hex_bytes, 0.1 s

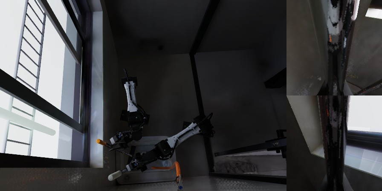R -181 1150 102, -86 13 -50, -49 8 87, 16. L -81 1219 -3, -82 39 -42, -46 -3 89, 16. Camera 2117, 0 94 34, 100 0 0

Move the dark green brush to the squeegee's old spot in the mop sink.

7D08188057E38037FEFFF7FD7BD8568557EC7FCFFF
